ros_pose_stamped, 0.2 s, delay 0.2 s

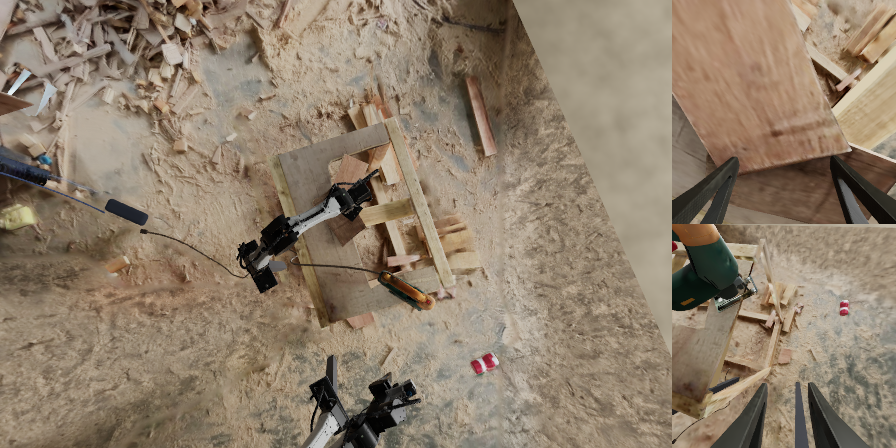R 262 -277 903, 59 11 -80, 5 -99 -10, 40. L 426 355 765, 9 13 -99, 39 -92 -8, 90. Camera 280 156 2164, 6 10 -99, 88 -48 0
right_pose: {position: {x: 0.2620, y: -0.2766, z: 0.9028}, orientation: {x: -0.949, y: -0.009, z: -0.310, w: 0.057}}
right_gripper: {position: 0.0403}
left_pose: {position: {x: 0.4263, y: 0.3550, z: 0.7648}, orientation: {x: -0.978, y: -0.196, z: -0.056, w: 0.054}}
left_gripper: {position: 0.0905}

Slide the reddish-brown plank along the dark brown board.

right_pose: {position: {x: 0.2619, y: -0.2766, z: 0.9029}, orientation: {x: -0.949, y: -0.010, z: -0.310, w: 0.057}}
right_gripper: {position: 0.0404}
left_pose: {position: {x: 0.4307, y: 0.3621, z: 0.7464}, orientation: {x: -0.965, y: -0.250, z: -0.039, w: 0.071}}
left_gripper: {position: 0.0909}
